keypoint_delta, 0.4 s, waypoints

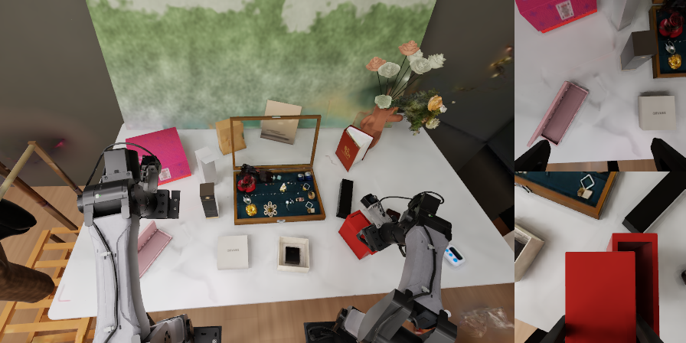R 356 711 336, -21 88 42, 89 0 45, 52. L -245 569 340, -2 88 48, 100 1 3, 92. Camera 879, 2 78 63, 100 -2 0

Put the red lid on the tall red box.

R516505535516505505508499499 L500500500
